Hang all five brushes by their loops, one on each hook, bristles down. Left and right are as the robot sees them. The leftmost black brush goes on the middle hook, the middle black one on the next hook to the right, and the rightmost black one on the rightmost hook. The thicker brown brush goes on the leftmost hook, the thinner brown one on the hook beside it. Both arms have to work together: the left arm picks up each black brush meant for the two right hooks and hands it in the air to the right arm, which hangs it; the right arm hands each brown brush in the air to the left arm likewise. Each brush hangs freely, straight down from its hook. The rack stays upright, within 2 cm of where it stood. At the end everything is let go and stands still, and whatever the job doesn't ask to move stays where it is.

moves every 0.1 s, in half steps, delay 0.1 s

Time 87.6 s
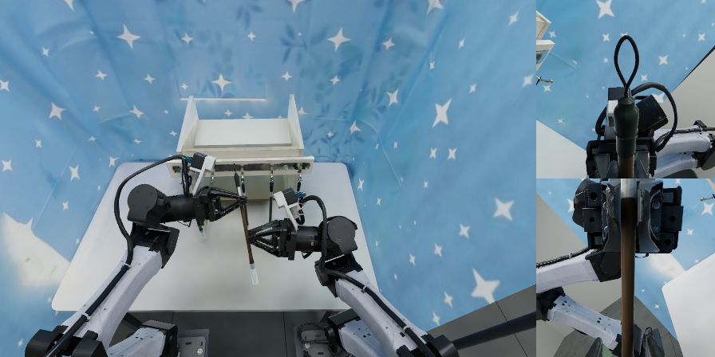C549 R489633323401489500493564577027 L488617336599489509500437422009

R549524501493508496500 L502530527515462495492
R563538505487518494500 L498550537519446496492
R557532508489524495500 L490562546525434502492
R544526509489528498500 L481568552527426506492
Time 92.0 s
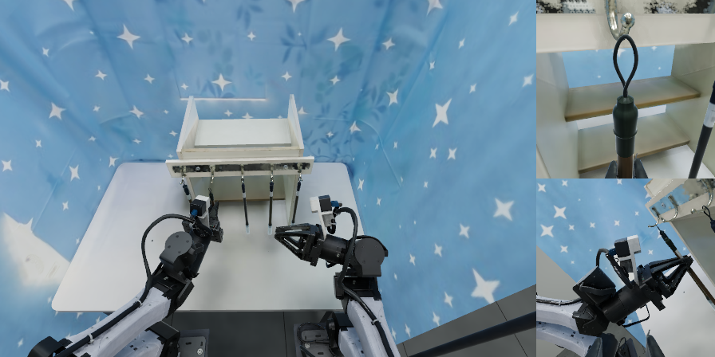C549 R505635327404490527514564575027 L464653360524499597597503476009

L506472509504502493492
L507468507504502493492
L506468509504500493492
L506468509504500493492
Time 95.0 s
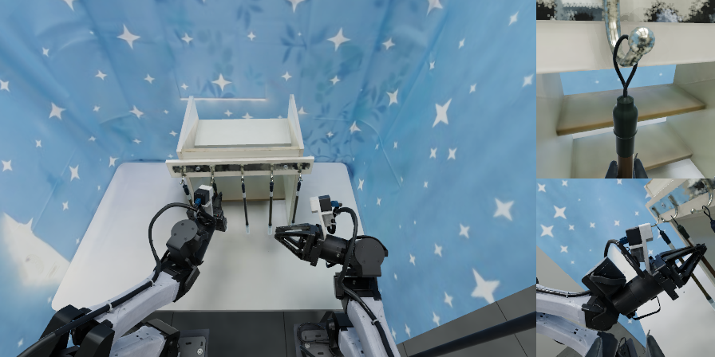C549 R505635327404490527514564575027 L466651367524498597597500476009

hold
hold
L501504498
L501506498
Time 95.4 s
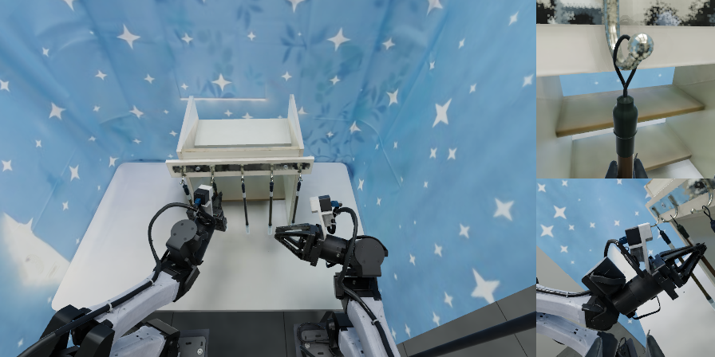C549 R505635327404490527514564575027 L466651367524497597597500476009

L501506498
L501506498
L500508500
L500508500
L500506500
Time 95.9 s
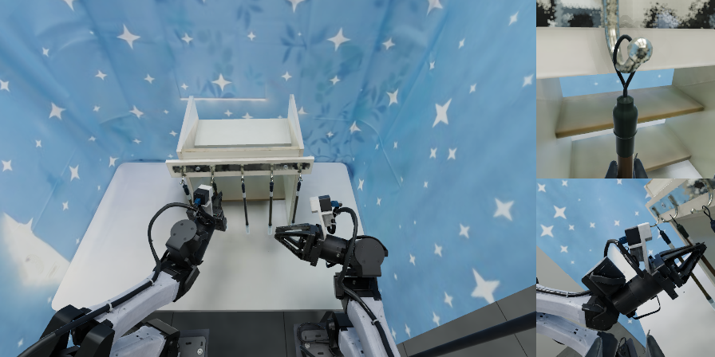C549 R505635327404490527514564575027 L466651367524497597597500476009

L501508498
L499506497
L499506497
L499506497
L501506498
L500504500
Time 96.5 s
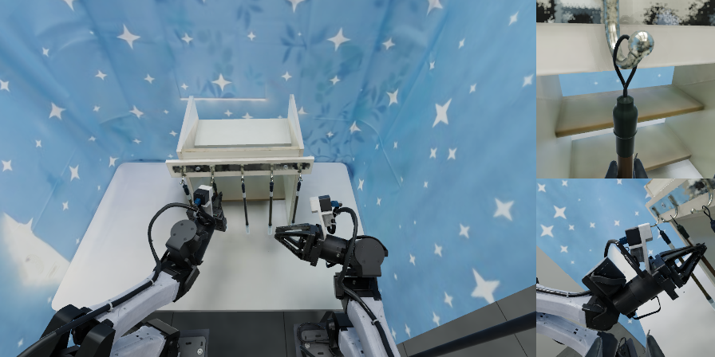C549 R505635327404490527514564575027 L466651367525497597597500475009

hold
hold
L500504500499500502514
L500506500500500500506
L500506500500498500517
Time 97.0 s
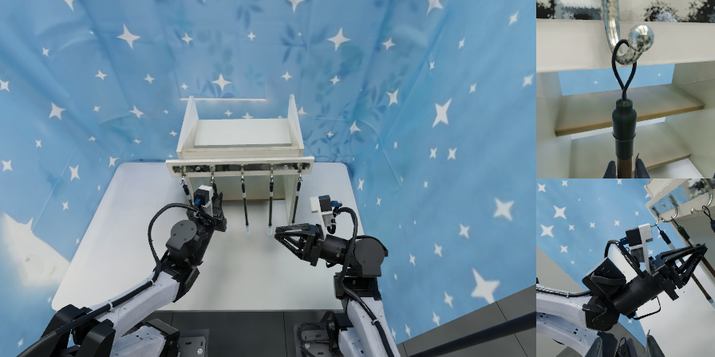C549 R505635327404490527514564575027 L466651367525497597597500475011

L500504500500498500511
L496498502500498500506
L494496501
L496496502
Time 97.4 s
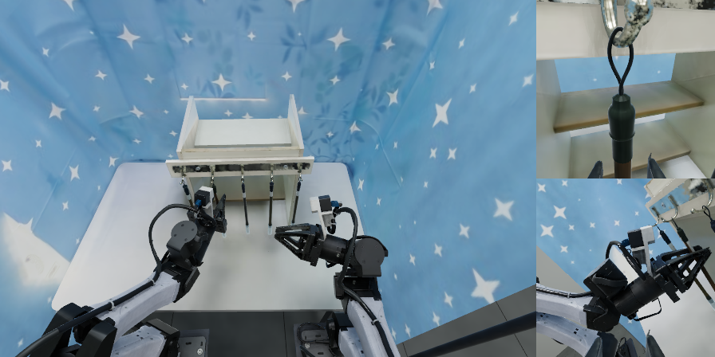C549 R505635327404490527514564575027 L466653367525498597597500475028

L497496501
L494496494
L493496486
L487492465
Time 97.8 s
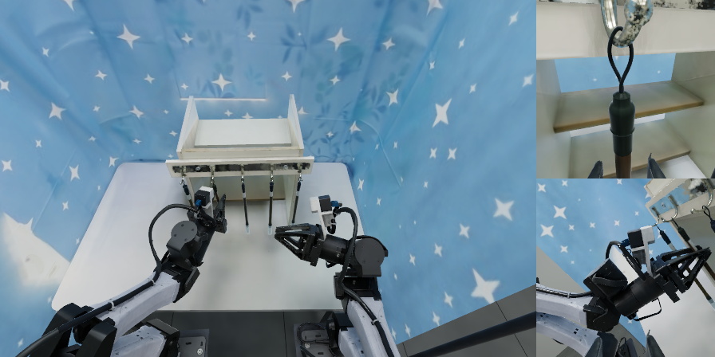C549 R505635327404490527514564575027 L466653367525499597597500475028

L482486450
L481478433
L477474424504496498500
L477476428504496498500
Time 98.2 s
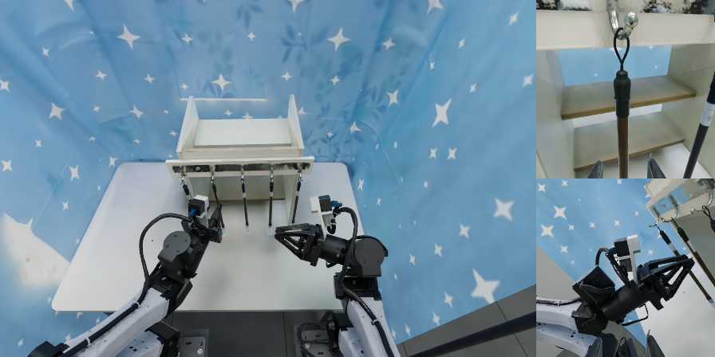C549 R505635327404490527514564575027 L464652358526501597597500474028

L476476437507494497500
L480484457504494498500
L483492468503494499500
L486494484503494499500
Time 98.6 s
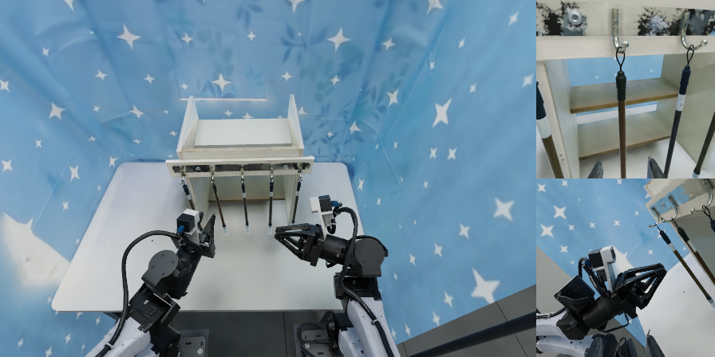C549 R505635327404490527514564575027 L461648347526497596596500474028

L493498493
L496504500
L496504500
L496502500
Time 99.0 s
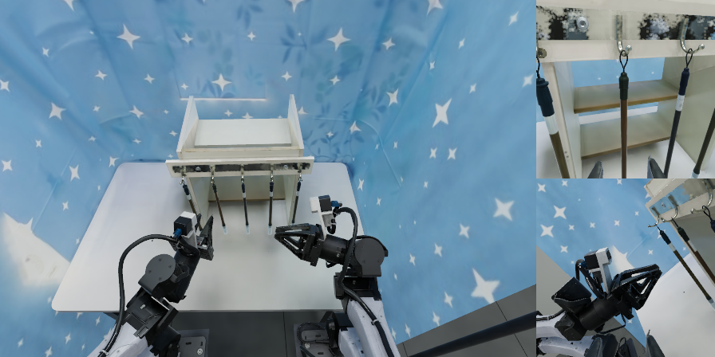C549 R505635327404490527514564575027 L460648346525496597597499475028

L496502500
hold
hold
hold
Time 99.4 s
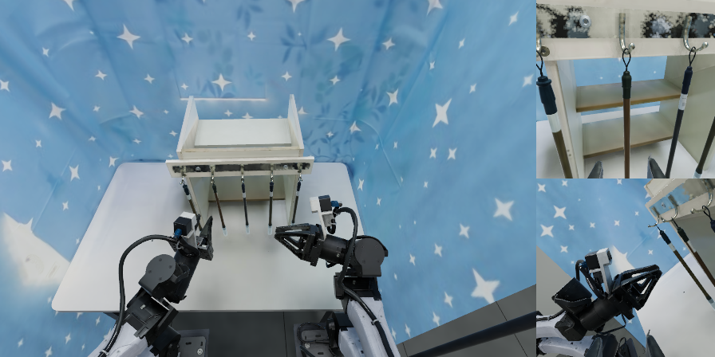C549 R505635327404490527514564575027 L460648346524496597597500476028

hold
hold
hold
hold
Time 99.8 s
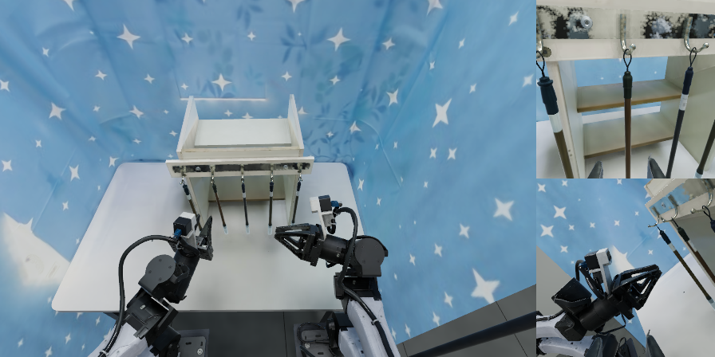C549 R505635327404490527514564575027 L460648346524496597597500476028

hold
hold
hold
hold
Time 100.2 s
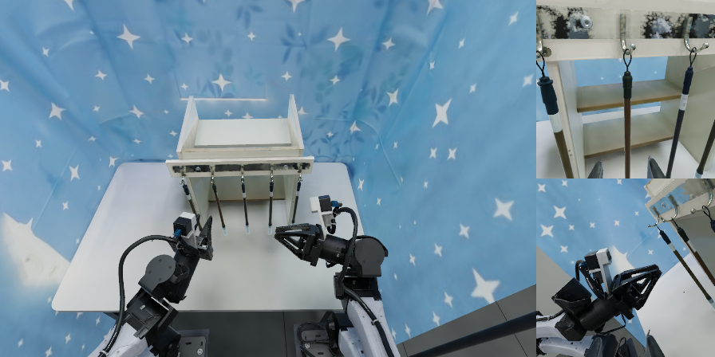C549 R505635327404490527514564575027 L460648346524496597597500476028

hold
hold
hold
hold
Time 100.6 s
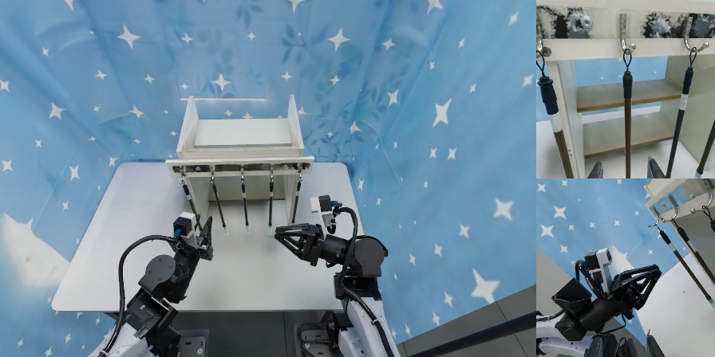C549 R505635327404490527514564575027 L460648346524496597597500476028

hold
hold
hold
hold
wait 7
done
